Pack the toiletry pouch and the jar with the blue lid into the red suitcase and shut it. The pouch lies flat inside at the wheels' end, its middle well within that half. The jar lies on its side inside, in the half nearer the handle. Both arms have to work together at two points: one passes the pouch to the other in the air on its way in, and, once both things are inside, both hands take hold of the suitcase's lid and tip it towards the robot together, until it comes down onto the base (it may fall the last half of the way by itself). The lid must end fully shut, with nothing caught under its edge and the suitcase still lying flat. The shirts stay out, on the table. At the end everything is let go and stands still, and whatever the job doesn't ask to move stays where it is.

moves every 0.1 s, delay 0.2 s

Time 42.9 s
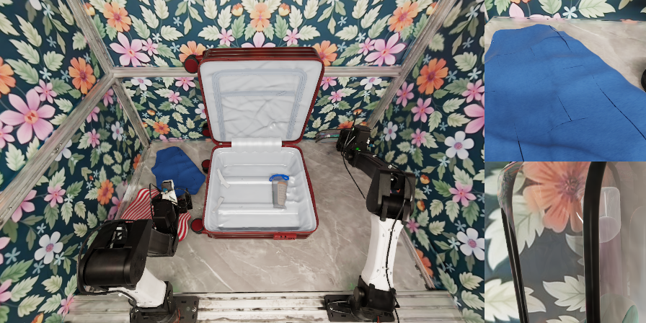C551 R620671436512537592495593464032 L431679361483527595599505516095

R496547499490500502500
R496548499489500502500
R496547498489499502500
R496548496489499502500
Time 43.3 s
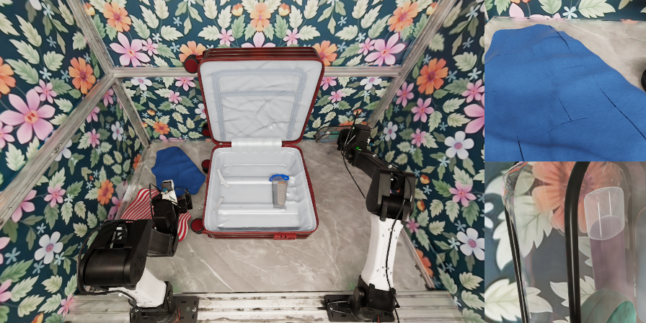C551 R620671437513536593495593465016 L431679361483527595599505516095

R496548493489499502500
R496546492488499502500
R496546492488499502500
R497546492488499502500
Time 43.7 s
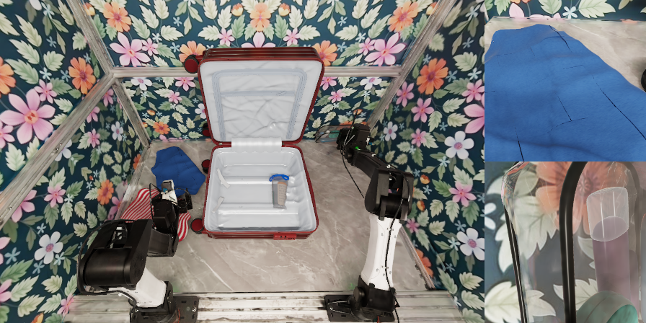C551 R620671439513534593495594466016 L431679361483527595599505516095

R496546492488499502500
R496546492488499502500
R496546492488499502500
R496546492488499503500
R498534494493499502540
R499523496498499501540
R499516493502499501540
R499507491506499500539
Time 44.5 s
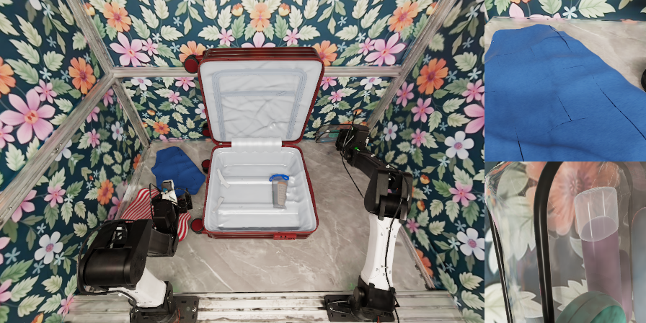C551 R620673438513536592495593464045 L431679361483527595599505516095

R499503489509499500530
R500494489511499499511
R500489489512499499500
R500486488511499499500
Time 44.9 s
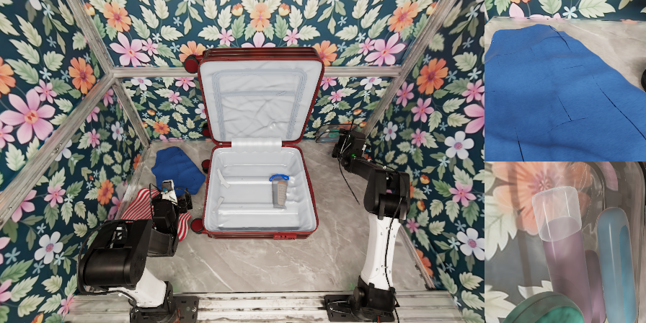C551 R620679436513532594495595468094 L431679361483527595599505516095

R501485490509499499500
R501483490509499499500
R501481490510499499500
R501480491509499499500
